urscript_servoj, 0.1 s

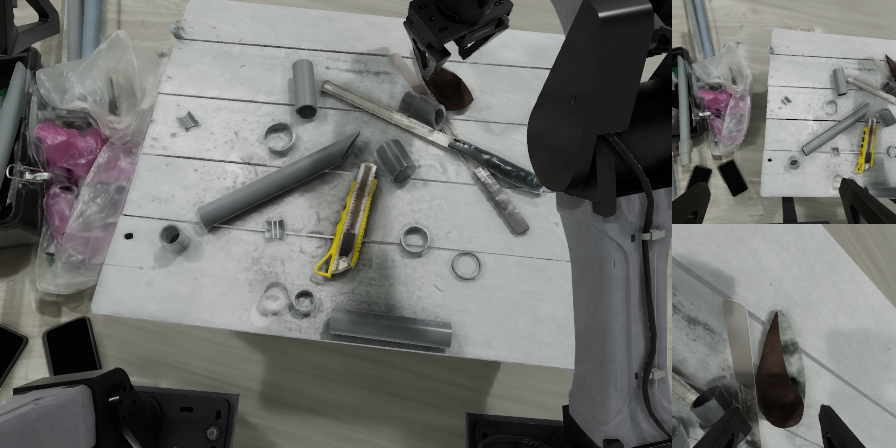R joints 16 146 138 -83 -1 -19, 466 -94 44, -3 2 -100, 57 -82 -4, 58. L joints 12 75 98 -84 7 10, 273 269 306, 48 -2 -88, 0 -100 2, 92. Camera 54 1 554, 33 5 -94, 8 -100 -3
servoj([0.2771, 2.5472, 2.4029, -1.4417, -0.0192, -0.3338]) # right
rq_move(96) # right
servoj([0.2067, 1.3150, 1.7069, -1.4621, 0.1308, 0.1772]) # left
rq_move(0) # left

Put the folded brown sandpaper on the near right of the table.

rq_move(95) # right
